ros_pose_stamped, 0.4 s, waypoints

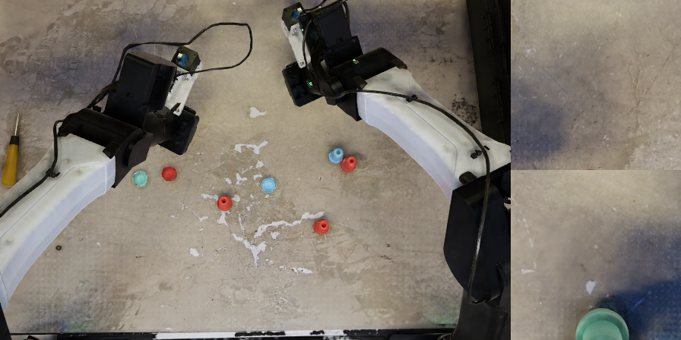R 479 -84 33, 42 19 -89, 41 -91 0, 28. L 398 126 62, 42 -22 -88, -48 -88 0, 25. Camera 155 11 752, 21 -1 -98, -2 -100 1
right_pose: {position: {x: 0.4792, y: -0.0838, z: 0.0328}, orientation: {x: -0.950, y: -0.206, z: -0.230, w: 0.052}}
right_gripper: {position: 0.0277}
left_pose: {position: {x: 0.3979, y: 0.1259, z: 0.0625}, orientation: {x: 0.940, y: -0.238, z: 0.239, w: 0.058}}
left_gripper: {position: 0.0250}

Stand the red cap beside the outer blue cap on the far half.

right_pose: {position: {x: 0.4628, y: -0.0937, z: 0.0965}, orientation: {x: -0.945, y: -0.204, z: -0.251, w: 0.056}}
right_gripper: {position: 0.0398}
left_pose: {position: {x: 0.4233, y: 0.0727, z: 0.0748}, orientation: {x: 0.944, y: -0.234, z: 0.227, w: 0.053}}
left_gripper: {position: 0.0147}
